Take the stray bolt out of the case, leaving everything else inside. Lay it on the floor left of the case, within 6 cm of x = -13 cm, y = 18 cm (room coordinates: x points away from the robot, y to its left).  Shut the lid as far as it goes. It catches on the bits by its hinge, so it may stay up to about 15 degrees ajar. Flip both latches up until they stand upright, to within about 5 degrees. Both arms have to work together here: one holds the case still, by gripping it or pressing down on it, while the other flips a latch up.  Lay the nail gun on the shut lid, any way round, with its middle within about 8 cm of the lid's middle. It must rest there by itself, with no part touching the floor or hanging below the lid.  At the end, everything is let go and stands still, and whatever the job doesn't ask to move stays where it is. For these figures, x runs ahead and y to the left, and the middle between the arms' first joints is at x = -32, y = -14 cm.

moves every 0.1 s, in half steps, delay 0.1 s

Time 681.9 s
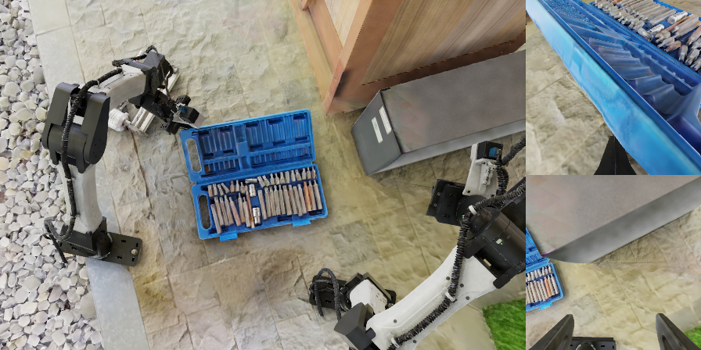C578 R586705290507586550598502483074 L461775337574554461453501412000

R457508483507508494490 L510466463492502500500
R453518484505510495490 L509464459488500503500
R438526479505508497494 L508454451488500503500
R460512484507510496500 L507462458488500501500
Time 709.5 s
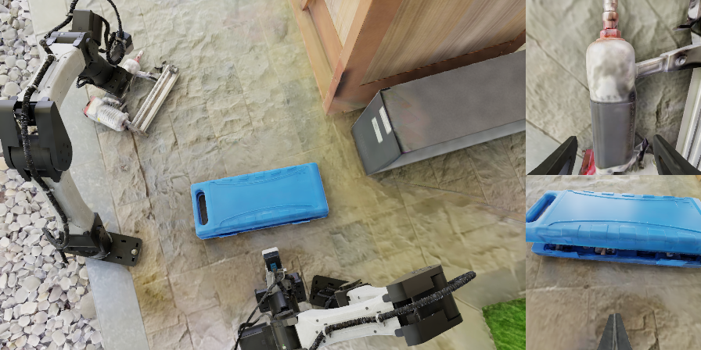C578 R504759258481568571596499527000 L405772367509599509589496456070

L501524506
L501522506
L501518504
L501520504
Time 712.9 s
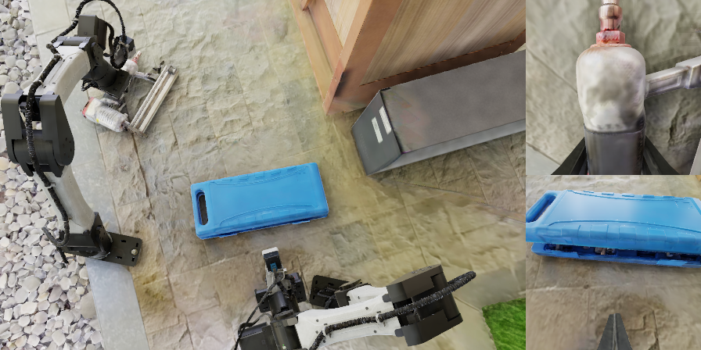C578 R504759258481568571596499527000 L404778367507600507590497457045

L506354517523500495490
L508336517527500494490
L509350512523500495490
L509344512525502494490
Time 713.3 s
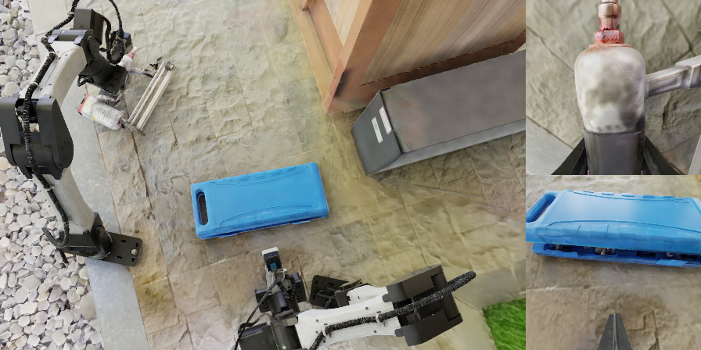C578 R504759258481568571596499527000 L404772368506600507590498457044

L508356510525502494490
L508352508525500494490
L508362507525502494490
L508370508525502494490
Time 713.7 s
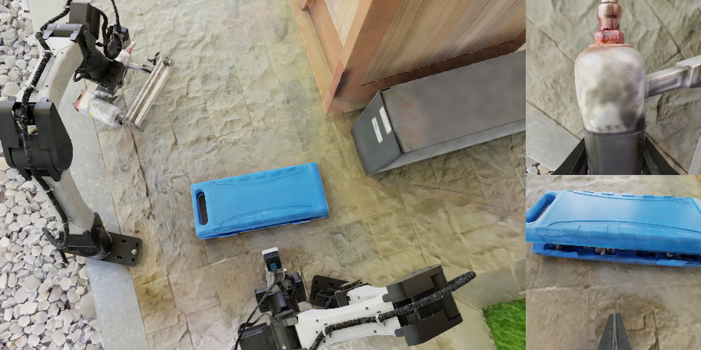C578 R504759258481568571596499527000 L404767368506599508590498457044

L508376508525502494490
L510380508525502494490
L508382510525502494490
L508382510525502494490
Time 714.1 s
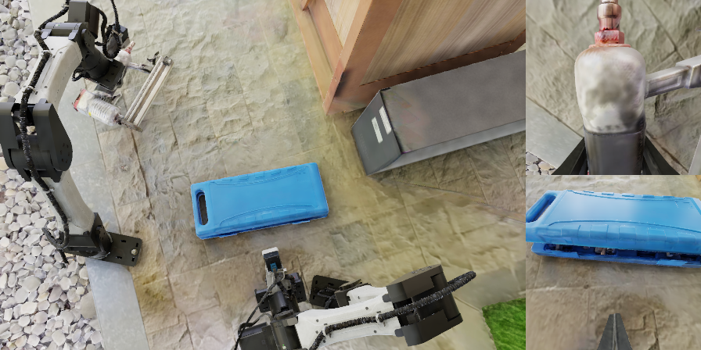C578 R504759258481568571596499527000 L404766368506600508590498457044

L509382512525502494490
L509380512525502494490
L521370504525506494490
L532362495525510493490
L545352482523514493490
L542356485523512493490
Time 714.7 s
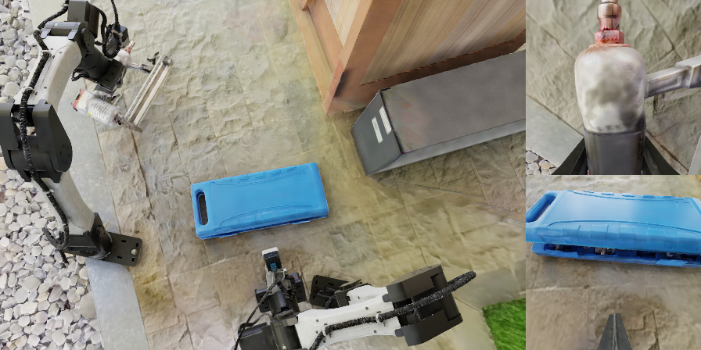C578 R504759258481568571596499527000 L405765367506600507590498456044

L551352479523516491490
L538366486523512491490
L544366478520514489490
L555364470518518490490
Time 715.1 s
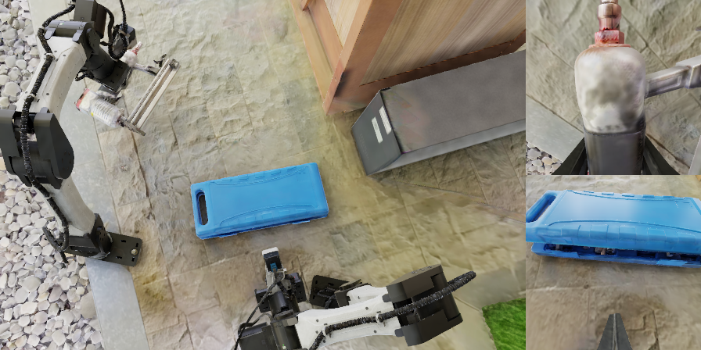C578 R504759258481568571596499527000 L409760364506600507588498452044

L548368475520516489490
L562366464518518488490
L567366453517520486490
L557374459517518486490
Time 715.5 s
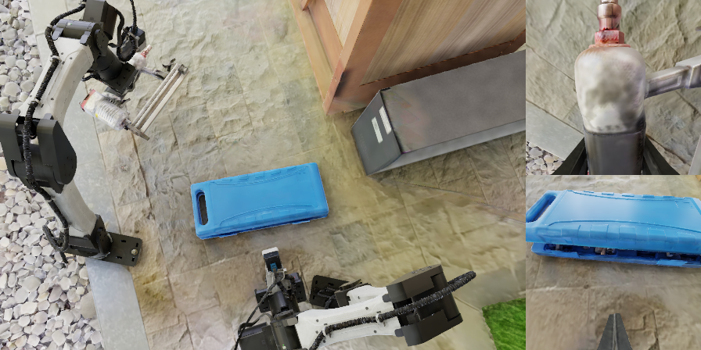C578 R504759258481568571596499527000 L416756361506600505584497445044

L542382468517514486490
L547390461515514486490
L563394449513518485490
L566392447515518484490
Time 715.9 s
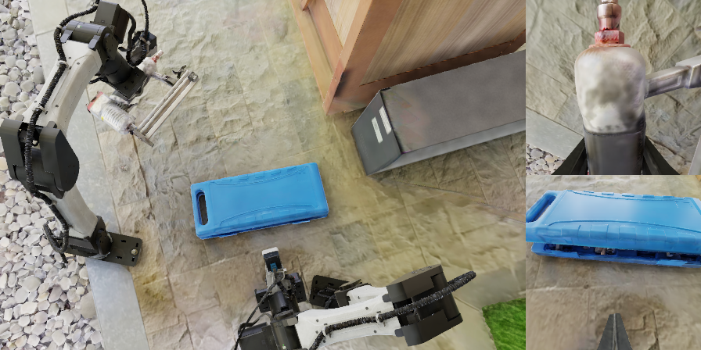C578 R504759258481568571596499527000 L421753358507600504580496441044

L580392433513522483490
L579400423509522484490
L568410426507518484490
L568416420502518483490
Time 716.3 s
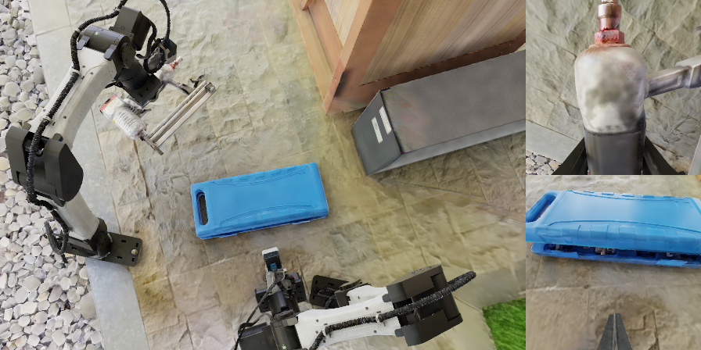C578 R504759258481568571596499527000 L433749352508600505573497432044

L570420417500516484490
L563418423502514483490
L566416420502516481490
L568416416500518480490
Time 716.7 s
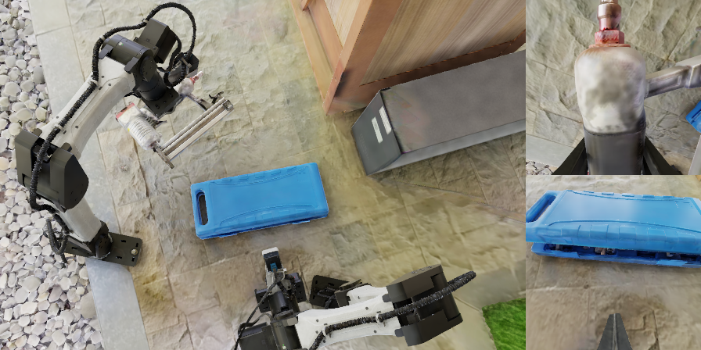C578 R504759258481568571596499527000 L443749345509600501566495425044

L559416422500516482490
L564416417498516480490
L568414416498516480490
L561414423498514480490
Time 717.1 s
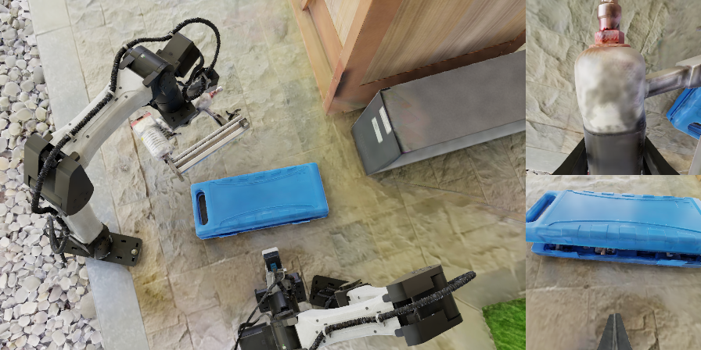C578 R504759258481568571596499527000 L453748337509600498558494419044

L567412422497516478490
L569410423497518478490
L563412433497516478490
L568418428493516479490
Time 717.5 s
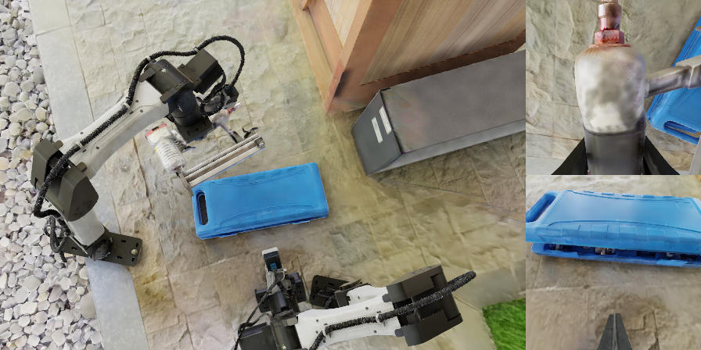C578 R504759258481568571596499527000 L462747329509599496550492414044

L570426425489516480490
L562434429488516482490
L568438426486516483490
L569436423486518485490
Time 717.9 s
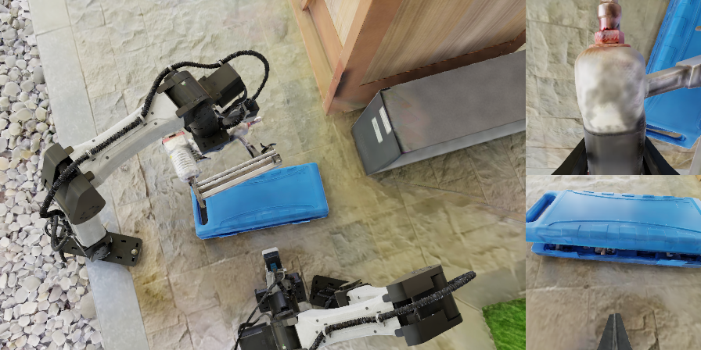C578 R504759258481568571596499527000 L473744322511599494541490409044

L562432429488516484490
L567430422486516483490
L566430418484518483490
L557432424484516485490
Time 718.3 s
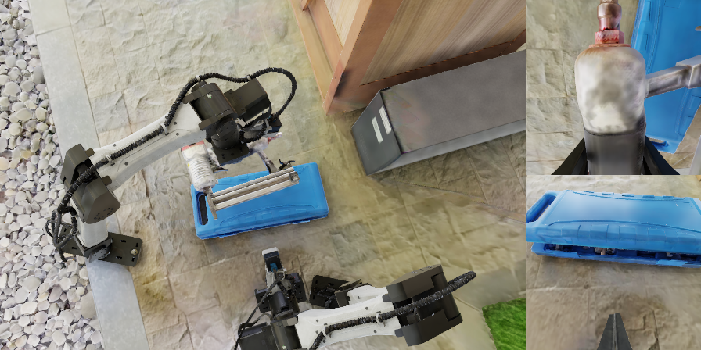C578 R504759258481568571596499527000 L483744315511599492532488406044

L558436420482518483490
L557440416482520483490
L543438427482516485490
L531456436482512485490
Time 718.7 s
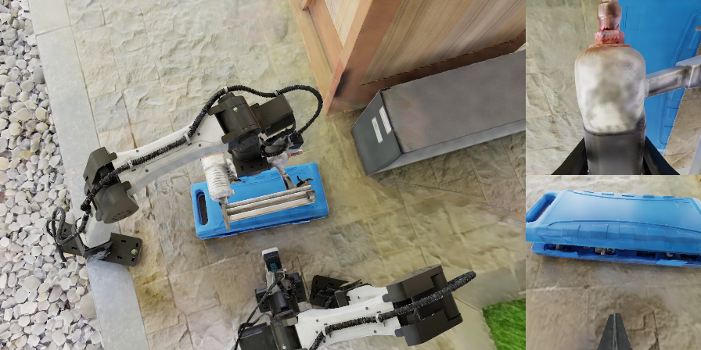C578 R504759258481568571596499527000 L494745308511599488523486404044

L517470447484506485490
L507486458487502487490
L504502464488500484490
L509492467490502482490
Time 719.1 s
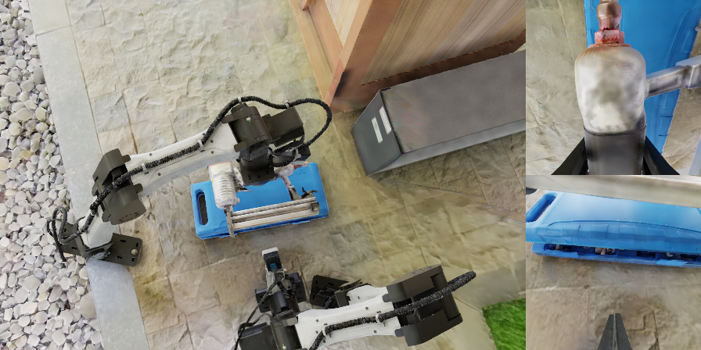C578 R504759258481568571596499527000 L495752304508599485521483404044

L516478472493502477490
L523460474494502473490
L524460476494502473490
L519462473493502475490
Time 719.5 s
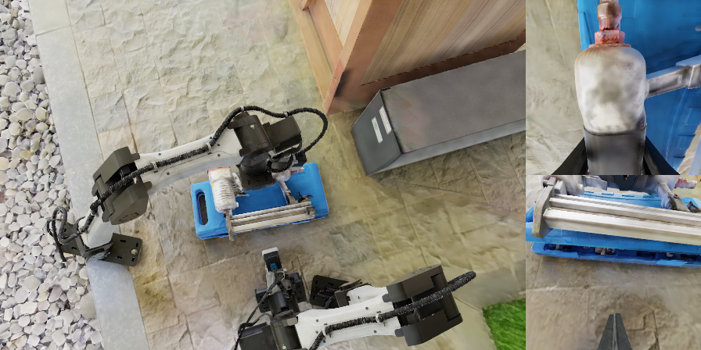C578 R504759258481568571596499527000 L495761304506599484521483404044

L519464473493502477490
L515458476493502479490
L513466477494502481490
L513476477494502481490
